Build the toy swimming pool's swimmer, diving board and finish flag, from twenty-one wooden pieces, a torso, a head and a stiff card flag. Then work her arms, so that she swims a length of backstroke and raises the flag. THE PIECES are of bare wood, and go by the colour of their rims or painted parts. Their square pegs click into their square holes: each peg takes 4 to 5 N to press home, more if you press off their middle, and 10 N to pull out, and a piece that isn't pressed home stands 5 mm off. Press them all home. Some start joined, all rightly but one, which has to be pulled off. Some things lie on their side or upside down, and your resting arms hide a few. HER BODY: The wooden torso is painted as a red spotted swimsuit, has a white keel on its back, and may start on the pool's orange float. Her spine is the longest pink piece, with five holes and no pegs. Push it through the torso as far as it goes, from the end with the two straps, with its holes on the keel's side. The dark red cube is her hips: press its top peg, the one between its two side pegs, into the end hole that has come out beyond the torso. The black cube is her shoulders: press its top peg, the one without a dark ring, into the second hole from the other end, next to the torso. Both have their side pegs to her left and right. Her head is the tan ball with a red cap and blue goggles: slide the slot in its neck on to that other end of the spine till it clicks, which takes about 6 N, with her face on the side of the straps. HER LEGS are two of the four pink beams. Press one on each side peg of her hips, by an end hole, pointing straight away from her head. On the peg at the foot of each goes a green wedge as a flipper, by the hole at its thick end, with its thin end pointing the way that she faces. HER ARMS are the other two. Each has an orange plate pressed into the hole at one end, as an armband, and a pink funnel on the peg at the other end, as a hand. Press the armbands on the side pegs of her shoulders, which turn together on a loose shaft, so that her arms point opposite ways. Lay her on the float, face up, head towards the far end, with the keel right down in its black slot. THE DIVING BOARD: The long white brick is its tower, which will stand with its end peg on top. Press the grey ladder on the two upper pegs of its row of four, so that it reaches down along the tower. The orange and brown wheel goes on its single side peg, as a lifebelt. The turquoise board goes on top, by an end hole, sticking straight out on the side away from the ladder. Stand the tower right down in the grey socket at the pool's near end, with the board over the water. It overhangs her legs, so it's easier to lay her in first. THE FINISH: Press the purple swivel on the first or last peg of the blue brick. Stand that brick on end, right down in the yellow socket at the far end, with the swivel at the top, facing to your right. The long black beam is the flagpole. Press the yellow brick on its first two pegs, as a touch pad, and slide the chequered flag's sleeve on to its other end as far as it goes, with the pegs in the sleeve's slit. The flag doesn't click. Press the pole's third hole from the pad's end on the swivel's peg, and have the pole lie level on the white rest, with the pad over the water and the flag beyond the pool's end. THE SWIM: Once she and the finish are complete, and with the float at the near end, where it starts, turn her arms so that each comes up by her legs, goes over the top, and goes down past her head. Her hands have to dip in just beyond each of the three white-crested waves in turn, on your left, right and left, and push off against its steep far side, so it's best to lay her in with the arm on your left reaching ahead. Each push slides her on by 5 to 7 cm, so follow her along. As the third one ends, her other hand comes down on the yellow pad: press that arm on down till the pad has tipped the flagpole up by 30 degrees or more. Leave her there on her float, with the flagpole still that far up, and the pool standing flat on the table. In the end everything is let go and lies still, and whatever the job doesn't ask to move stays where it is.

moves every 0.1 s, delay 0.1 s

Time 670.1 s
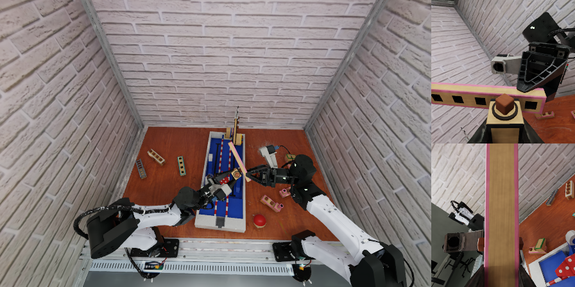C551 R525646329400499507504574567031 L518646330583466544556555438031

R498505501496500499490 L505494491507520499490
R498504498497498499490 L504494492505515499490
R498503495497496500490 L503494493503510499490
R497504492497495499490 L503494495501506499490
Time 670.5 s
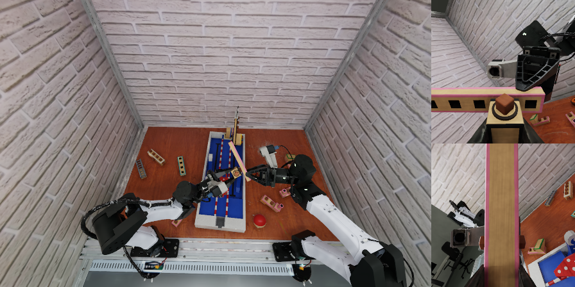C551 R525646329400500507504574567031 L518646331587464533549557434031

R496504489496493499490 L504493498500503498490
R495507487495492499490 L505492498501503498490
R495508486494491499490 L506490497501503498490
R494509484493490499490 L506490497501503498490
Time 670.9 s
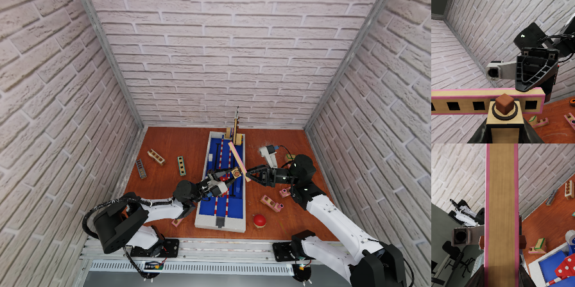C551 R525646329400500507504574567031 L519646331588464532548558434031

R494511482492489498490 L506489495501504498490
R493513480491488498490 L506489495501504498490
R493514480491488498490 L506489495501504498490
R493515479490487497490 L506489495501504498490
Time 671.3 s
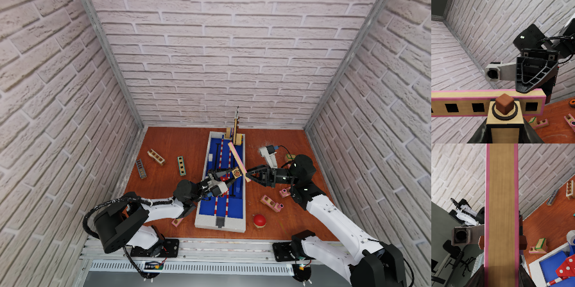C551 R524646328400499505503574568031 L519645331588464531547558433031

R493516478489487497490 L506489495501504498490
R493516478489487497490 L506489495501504498490
R493516479489487497490 L506488495502504498490
R493515479489487497490 L506489495501504498490
R493515479489487497490 L506488495502504498490
R493515478489487497490 L506488495502504498490
R493516479489487497490 L506489495501504498490
R493516478489487497490 L506488495502504498490
R493516478489487497490 L506488495502504498490
R495510486493492498490 L504493498500502499490
R497506492496495499490 L503497500499500499490
R497505493497496499490 L502498501
R499502497499499500490 L501499501499500500490
R500499500500500500490 L501501500
R500498501501501500490
R501496503502502501490 L500502500
R502494504502503501490 L500502500499500501490
R503492506503504501490 L500503500
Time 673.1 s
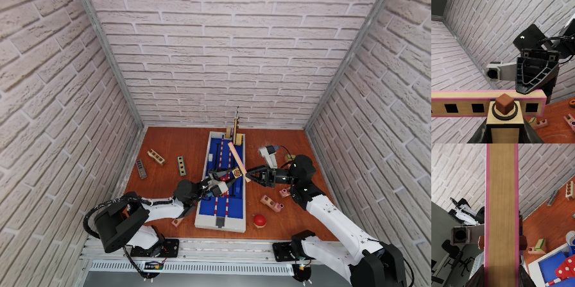C551 R524646328400499506504573568031 L519646331588464531547558434031

R502492505503504501490 L500503499
R501492504503503501490 L500503499
R500494502502502501490 L501502499
R500496500501500501490 L501501499
R499496500 L501501499
R500496500 L501501499
R500496500 L501501499
R500496501 L501501499
R500496501
R500496501
R500496501
R500496501
R500496500
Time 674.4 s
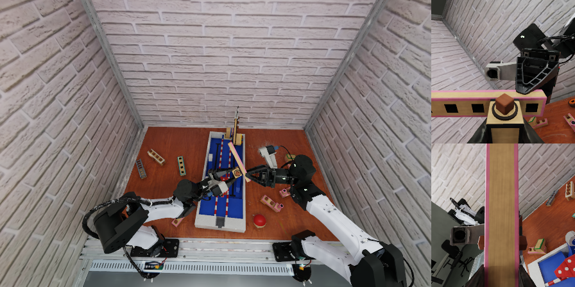C551 R524646328400499506504573568031 L519646331588465531547558433031

R500496500
R500496500
R501496501
R501496501
R500496500
R500496500
R500497500
R500496500
R500496500
R500496500
R500496500
R500496500
R500496500
R500496500
R500496500
R501496501
R501497501
R500498500500500500490 L500500500500500499490
R499500499 L499499501
R499501498499499500524 L499498501500499499490
R499502498499499499524 L499496501
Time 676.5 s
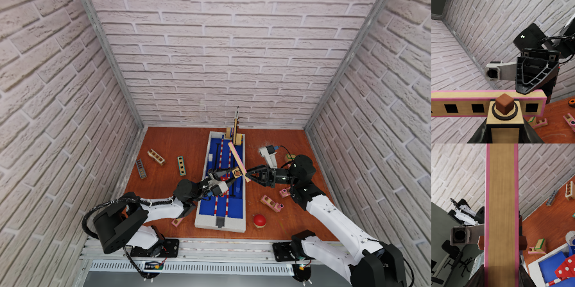C551 R525646328400499506504573568032 L519645331588465531547558433031

R500502499499499499521 L499496501
R500504498 L498495501
R497500502499503503500 L496493502502498497490
R495496506500508508500 L494491503502498496490
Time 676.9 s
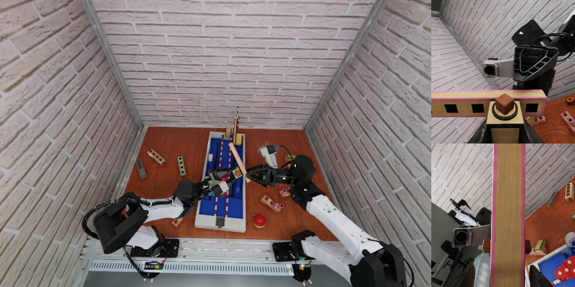C551 R525645329400498508504572569053 L520647331589467532546558432031

R490492511500515515500 L489487508502495493490
R487486514500520521500 L485483513502493491490
R487480519501525526500 L481479517502490489490
R489476525501528528500 L479477519502489487490
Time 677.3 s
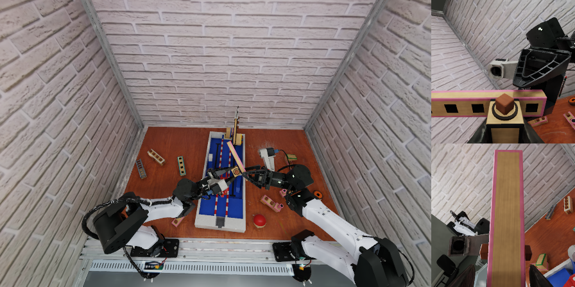C551 R520644331404483521503572569053 L517645334587464535550556434031

R492476528500531529500 L479477519502488487490
R495475529500532530500 L478476520502488486490
R500478526500529526500 L481479518502489488490
R505482524500525522500 L483481516501491489490
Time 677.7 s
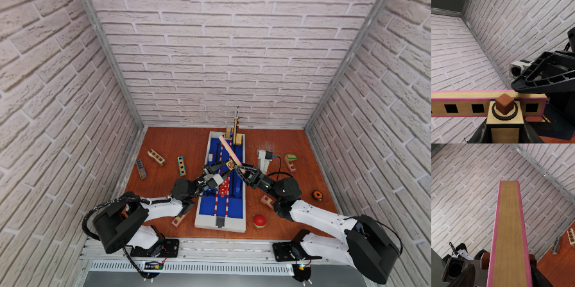C551 R513639337419460544502572569053 L513641339579457543561551439031

R509486517501518515500 L489484510502494492490
R508489510502512509500 L492486507502495493490
R504493505502506504500 L494487505503496494490
R500498502501503500500 L495487504503497495490
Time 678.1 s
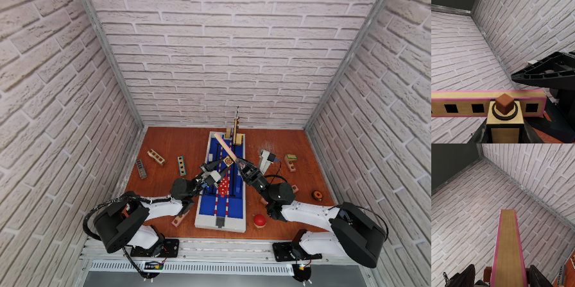C551 R517635341434449555502572569053 L511640341577455546564548440031

R495503502 L496488504503497495490
R493505501500500497500 L496488503503498495490
R493506501500500496500 L496488503503498495490
R492506501500499496500 L496488503503498495490
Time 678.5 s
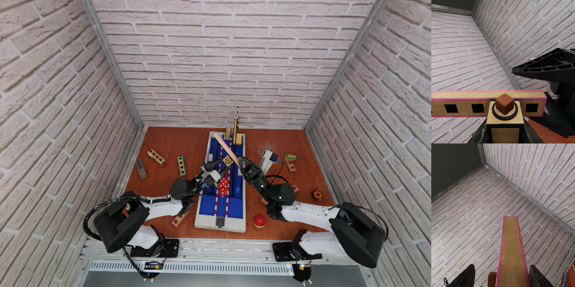C551 R518634341436447555501572570053 L511640341576455546564548440031

R492507501499499496500 L496489503503497496490
R491507501499499496500 L496489504503497496490
R491507501499499496500 L496489503503498496490
R491507500499499495500 L497489503503498496490
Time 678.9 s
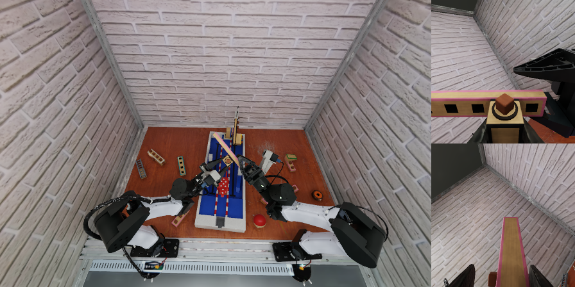C551 R518634341436447556501572570053 L511640341576455547565548441031

R491507500499499495500 L497490503503498496490
R491507501499499495500 L497490503503498497490
R491507501500499495500 L497490502502498497490
R491507501500499495500 L497490502502498497490
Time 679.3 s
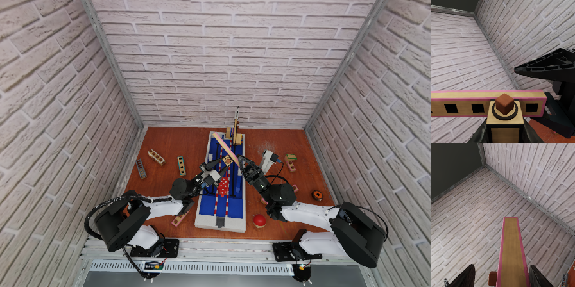C551 R518634341436447556502572570053 L511640341576454547565548441031

R491507501500499495500 L497490502502498497490
R491507501499499495500 L497490502502498497490
R491507501499499495500 L497490502502498497490
R492507501499499496500 L497490502502498497490
R492507501499498496500 L498491502502498497490
R492507501499499496500 L498493501502499498490
